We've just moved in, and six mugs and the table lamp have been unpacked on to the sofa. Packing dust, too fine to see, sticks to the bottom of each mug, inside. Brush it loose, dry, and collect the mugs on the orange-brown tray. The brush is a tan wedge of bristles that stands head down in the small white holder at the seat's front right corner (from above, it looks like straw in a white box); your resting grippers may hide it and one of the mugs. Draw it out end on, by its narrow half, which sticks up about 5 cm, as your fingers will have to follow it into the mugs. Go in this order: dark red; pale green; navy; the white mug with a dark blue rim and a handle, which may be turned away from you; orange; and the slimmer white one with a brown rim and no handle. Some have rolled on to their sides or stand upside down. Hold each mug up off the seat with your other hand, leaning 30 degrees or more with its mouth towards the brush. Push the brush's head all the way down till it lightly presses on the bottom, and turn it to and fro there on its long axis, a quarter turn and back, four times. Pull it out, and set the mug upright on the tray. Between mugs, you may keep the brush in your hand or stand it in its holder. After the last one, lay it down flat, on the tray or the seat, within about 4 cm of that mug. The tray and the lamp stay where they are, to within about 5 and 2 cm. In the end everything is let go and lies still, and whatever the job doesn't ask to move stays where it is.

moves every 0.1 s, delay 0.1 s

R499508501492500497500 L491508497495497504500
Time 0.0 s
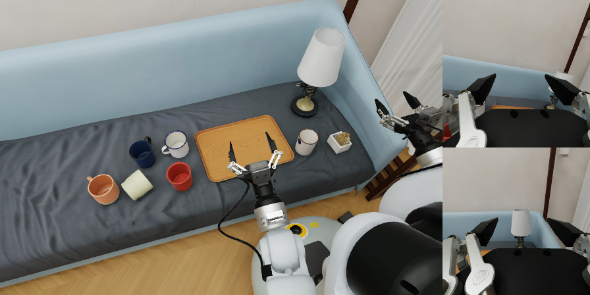C557 R619642387469487594595502532099e672637232 L516645352477481595597484520099e538638194

R499517503484500494500 L483515495490494508500
R499519503479500492500e530497512 L474520491485492512500
R499521504476500491500e537504524 L470523490483492514500
R493517503477498491500 L467524489481492515500
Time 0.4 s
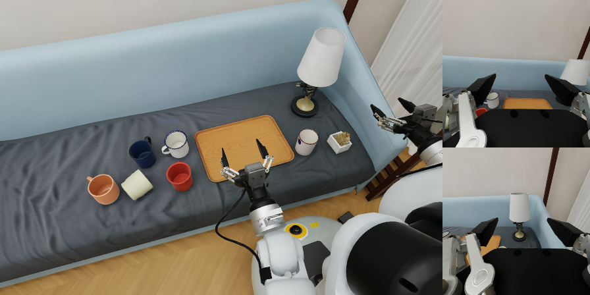C557 R620654388470521593595502530099e677639236 L507654349470496595595504530099e538636192

R494513504479499492500 L467525489480493515500
R497510506482499493500e509527543 L467524489480494515500
R497508507485499494500e561510579 L467525489479495515500
R497510507484499493500 L467525490479496515500
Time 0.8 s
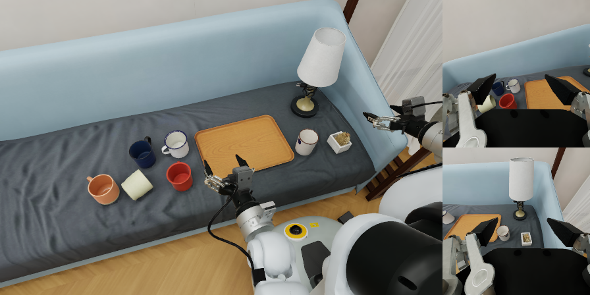C557 R619661388473547584595503530099e684644251 L496664345461515591589530533099e535634191

R496516505482497490500e591469636 L467523491479498514500
R499520505480497488500e566461637 L469520492481499512500
R504522507478497486500e541459627 L472517493482500511500
R507520509480498487500e521464606 L478515495485500509500
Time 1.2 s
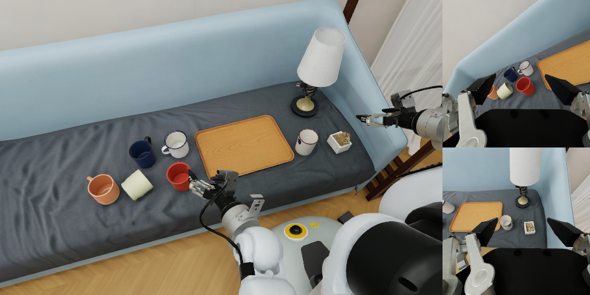C557 R615669388475571566595504531099e709637293 L482675340453536581580556521099e525633192

R508514512483499488500e507470584 L481512496488500508500
R506502514493500493500 L489507498493500504500
R502496511 L496502500
R501499502
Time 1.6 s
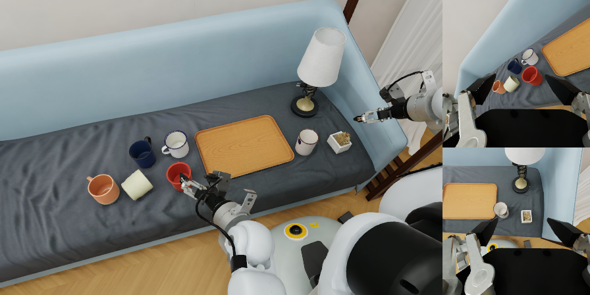C557 R617672391482582554595499532099e712629316 L478678339451542576576564514099e520632194

hold
hold
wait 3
R503514508493499497460 L498508503491507511500
R506528516486498495460 L496516505481513521500
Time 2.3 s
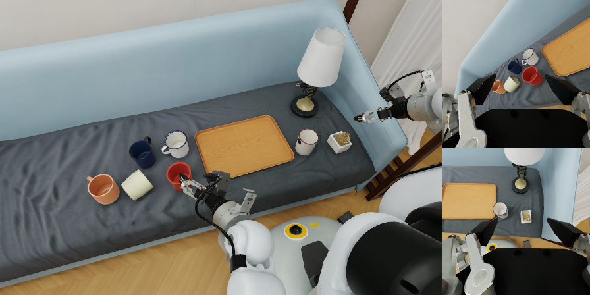C557 R616675390482585550594500533091e712625321 L477679339451542576572568509099e513630196

R513535529483499492467e498455561 L495524507474520529500
R515538532481499490486e493439572 L495528509470524532500
R518537536481499489500 L494531508469526534500e447480533
R517536536481499490500 L494529509469528533500e464488531
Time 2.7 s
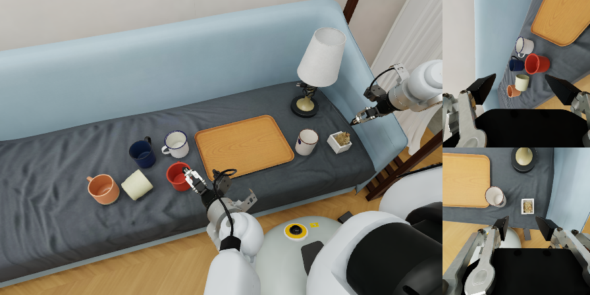C557 R619690396490597524593501537058e708610342 L475688343454551572531586459099e491621207

R518534535483499490500e459417570 L493532506469528532500
R518534534483499491500e440408570 L490528509471529532500
R519534531488499491500e440425557 L492529508471531531500e473487535
R523532531492500491500e444446543 L492530507471531531500e486499527
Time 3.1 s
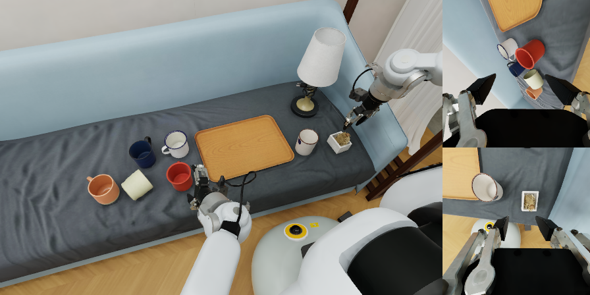C557 R619702400494600504592504539058e697592359 L472699346457560567478565427099e477615219

R522518528498501493500e461465526 L491528506474530528500
R513504517501500496500 L492526507476529525500
R501499504 L492520505480524520500
L494516504485519515500
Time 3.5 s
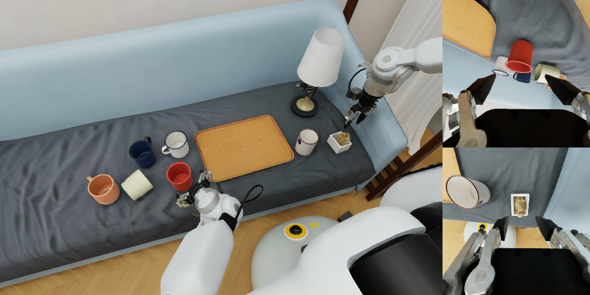C557 R624708408501600499592500538058e684579369 L469710348460569561426515434099e473615228

Re492489504 L497509502493510508500
Re492489504 L499505500498502502500
R501499502 L502502500
hold
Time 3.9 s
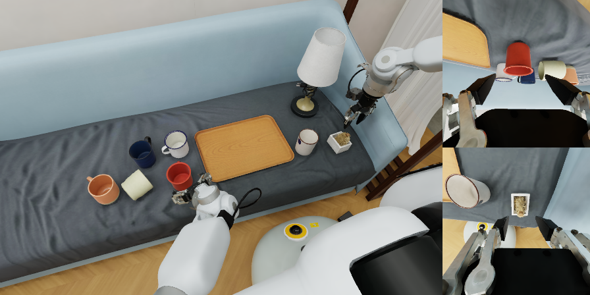C557 R624708408501600499592499539058e683577370 L468712349460570560420506440099e472615231

L501502499
L501502499
L501502499
hold
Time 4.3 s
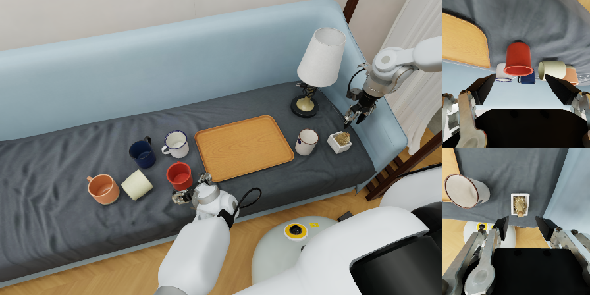C557 R624709407501600499592499539058e683577370 L468712349460570560420506440099e472616231

hold
hold
hold
R500511500 L496509507
R500521499501501500500 L491517515
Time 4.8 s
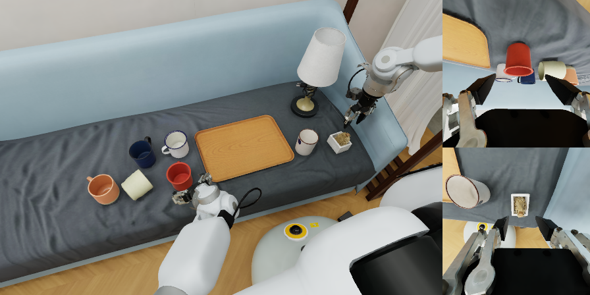C557 R624709408500600500592500539058e681578371 L468713350461570559420506440099e473618232

R501533497 L485524521
R501538495e480514508 L481527524
R502538497e477513509 L481527524
R504535498 L482526522
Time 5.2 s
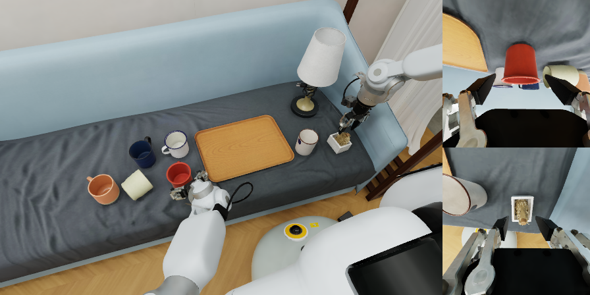C557 R623722408500600500593500538058e677583372 L463724359461570560420506441099e476627237

R504528499 L485520518
R503522497 L488515513
R502512498499501499460 L492507507500500501460
R501505499499501500460e493499502 L497502503500500501460
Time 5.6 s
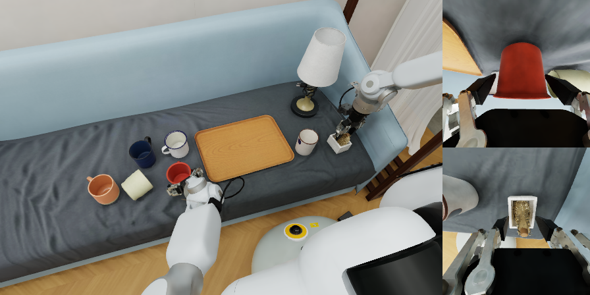C557 R624730408501600500593499537048e672587374 L459730364461570560420506440090e479632242

R501502499500500500460e495497502 L499500500500500501460
R502500501500499499470 L500499500500500500460
R500500500500499500478 L500499500500500500460
R500500500500500500478 L499499500500500500460
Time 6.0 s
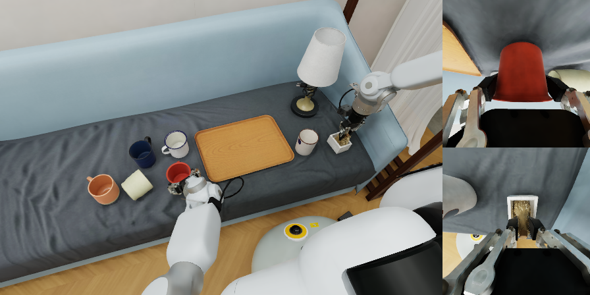C557 R624731408501600500593499538022e671586374 L459730364460570559420505440083e479633243

R500500499500500500478
hold
hold
hold
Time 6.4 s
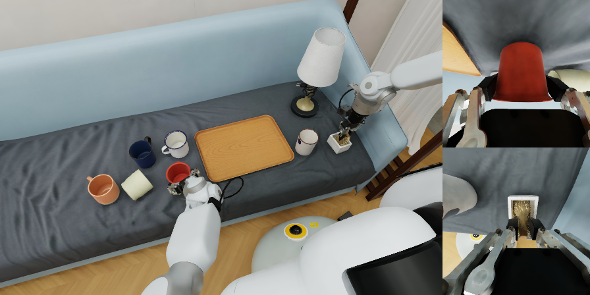C557 R624731407501600500593499538022e672585374 L458730364460570559420505440083e479632242

hold
R500479500 L500480501
R500458500500499501490 L500460501500501501490
R488443501503492507490 L512450513500510509490
R478439499506485511490 L527453523499518515490
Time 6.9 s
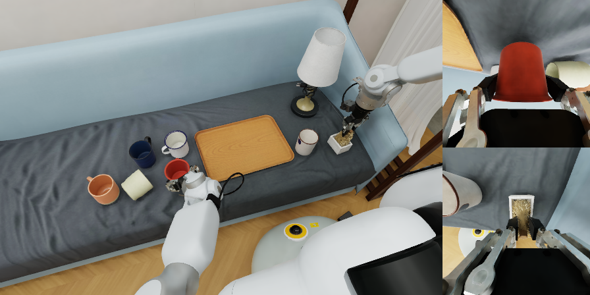C557 R623718408498600502591501542022e677579372 L458718365459569560417500444083e476629242

R461448491509477516490 L545466532499523519490
R447458489512472519490e521476487 L550474538499525522490
R442467484515471519490e514484491 L555483539499524523490
R444470485517472518490 L554483539499523524490
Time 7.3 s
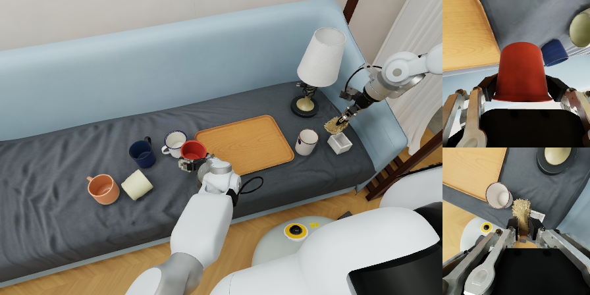C557 R604700406471595514567510574022e686569368 L476707379462558572408471475083e475629248

R444472483518473517490 L553484539499522526490
R444473484521474516490 L553483540500521527490
R443474484523475515490 L553485540500520527490
R443477483524476514490e498517503 L552486540499519528490
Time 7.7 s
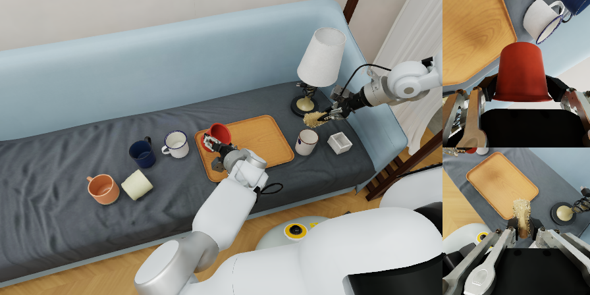C557 R581688402442578525533494594022e688569367 L497701394466545582423436502083e479634262

R442479483526478513490e491523507 L548486538500517528490
R441479485528481514490 L546487536501515526490
R442486488527484512490 L537491528500512521490e506491549
R444495491524486509490 L530493523500509517490e504486546
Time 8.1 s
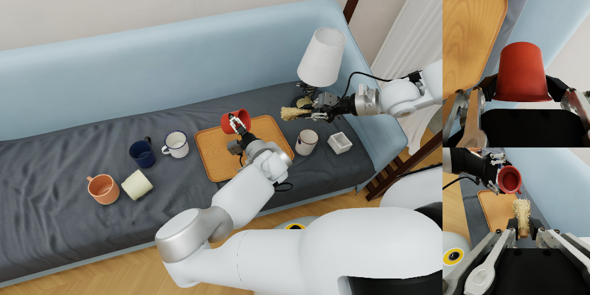C557 R557678398421552533511459591022e682577370 L515696407470534589452414516083e483636277

R455508500514492505490e467529513 L514493515501505511490
R464516507505497502490e472528508 L506497506501502504490
R482513508
R493506502 Le498494507
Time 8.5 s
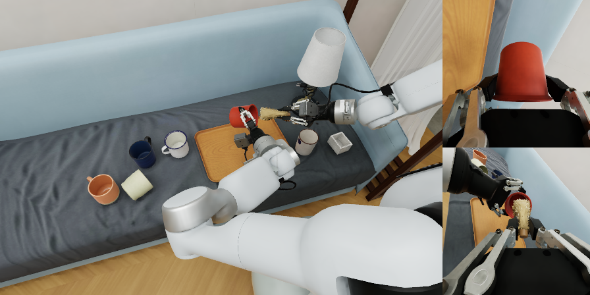C557 R543681399417544533507448585022e672584374 L518695411471531590460410518083e483633286

R499502500 L499499501e498494507
L499498502
hold
hold
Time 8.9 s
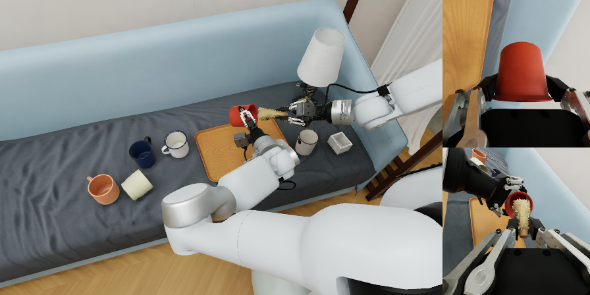C557 R543681400417544533507448585022e671585374 L518694411471530591461410518083e483632287

hold
hold
hold
hold
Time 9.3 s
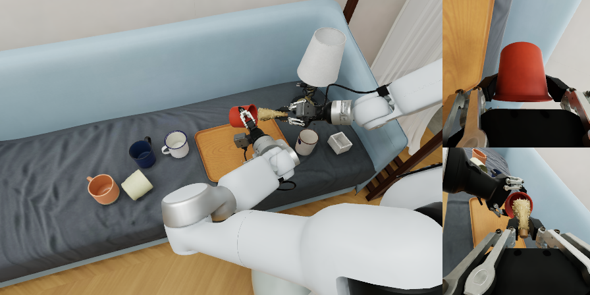C557 R543681400417544533507448585022e670586374 L518695411471531591461410518083e483632287

hold
R495505501
R490510501
R483513504
R478513508
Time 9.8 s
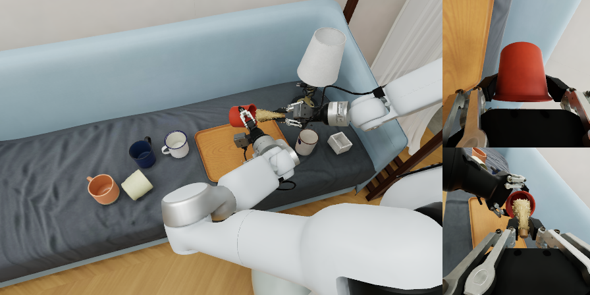C557 R540685400417544533507448585022e666588375 L518695411471530591461410518083e483631287

R475512510
R475512510
R475512509e480519500
R475512510e480520499
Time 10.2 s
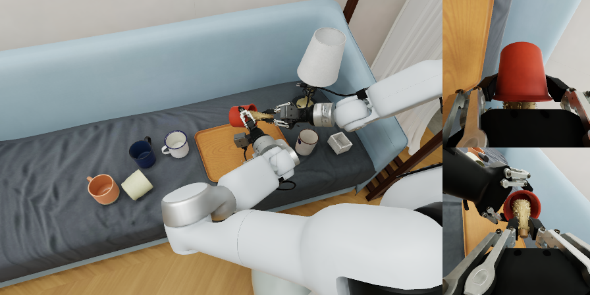C557 R530690404417544533506448585022e657594376 L518695411471530591461410518083e483631288

R477512510
R479512509
R483509507
R486506505
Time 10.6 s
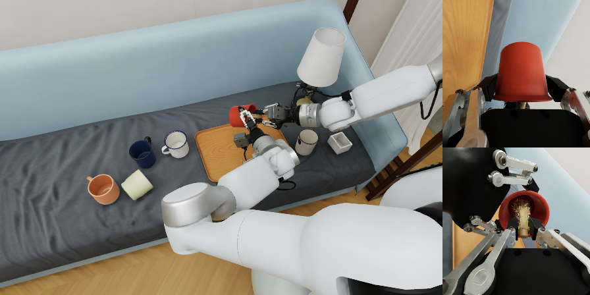C557 R522694407417544533506448585022e651599375 L518695411471530591461410518083e483631287

R492503504
R497500501
hold
L502500500
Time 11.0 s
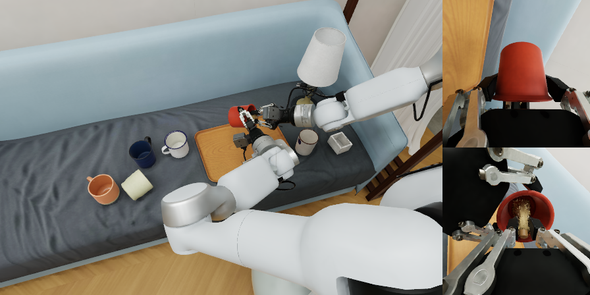C557 R520695408417544533507448585022e648601375 L518695411470530590461410518083e483631287

hold
hold
hold
R499500501
R498501502
R498501501
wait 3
R499500500473515512490
R499500500445529523490
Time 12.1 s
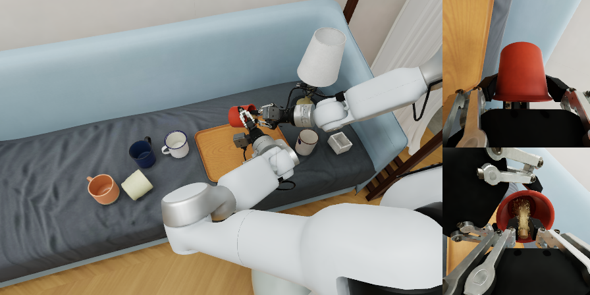C557 R519695407417544533516462591022e651605373 L517695411470530590461410518083e483631287

R500499501435535528490 L502500500
R499497502435535527490e530553471 L502500500
R499497501434535527490e525555466 L502500500
R500497501433536528490 L503499500
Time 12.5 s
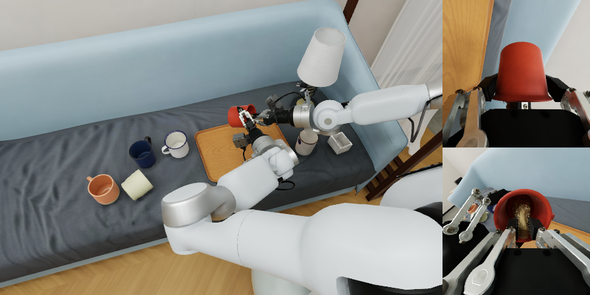C557 R519695407417545532555559559022e659618367 L517695411470530590461410517083e483631287

R501499501490507506490 L503499500
R501500501546477483490 L503499500
R500500500565465473490e490468522 L502500500
R500499501566465472490e487468521
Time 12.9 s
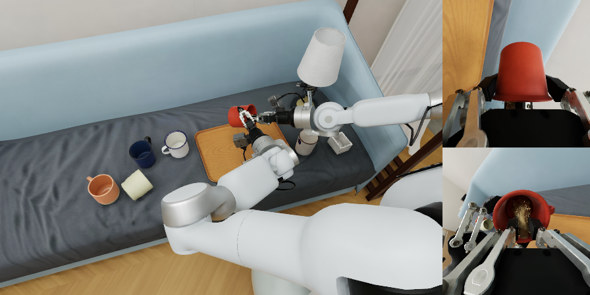C557 R520696407417544534550533580022e660620366 L517695411470530590461410518083e483631287

R499500500568465472490
R498500499569463472490
R498500498513492494490
R499501499456522517490e517531483
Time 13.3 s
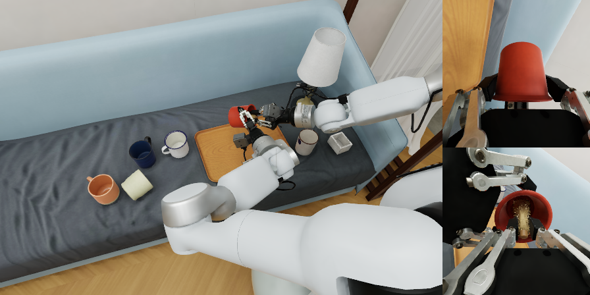C557 R520695408417544534517462591022e657614370 L517695411470531590461410518083e483631287

R499500498435534527490e526553470
R500499500434535528490
R500498501434535528490
R500498501434535528490
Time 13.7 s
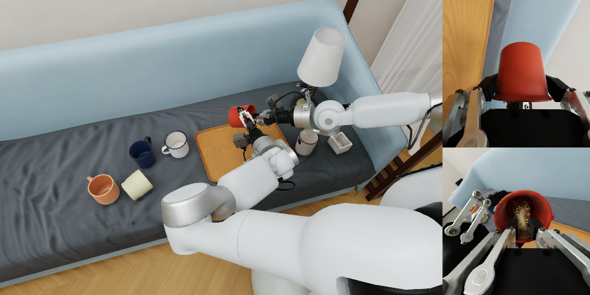C557 R519695407417545532555559559022e662626362 L517695411470531590461410518083e483631287

R500499501490506505490e503519485
R499500499546477482490e498489509
R498500498567465473490
R499499499569463471490
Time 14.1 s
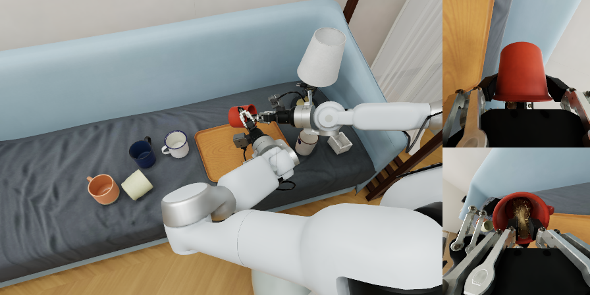C557 R520696407417544534551534579022e662628360 L517695411470531590461410518083e483631287

R500500500568464471490
R500499501567464472490e485465522
R498500498511493495490e500502499
R499501499457522517490
